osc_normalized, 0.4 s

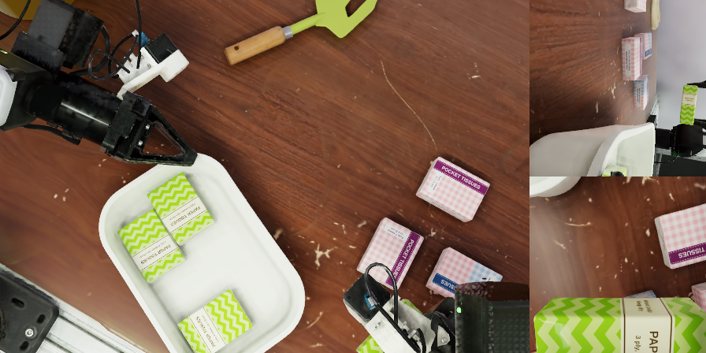R 192 -153 124, 11 25 -96, 96 -26 4, 63. L 262 155 75, 12 -94 -32, -3 -33 94, 4. Camera 157 -6 760, 18 10 -98, 49 -87 0

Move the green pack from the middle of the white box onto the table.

[0.054, -0.326, -0.148, 0.016, 0.014, 0.129, -0.03, 0.000, 0.000, 0.000, 0.000, 0.000, 0.000, 0.92]
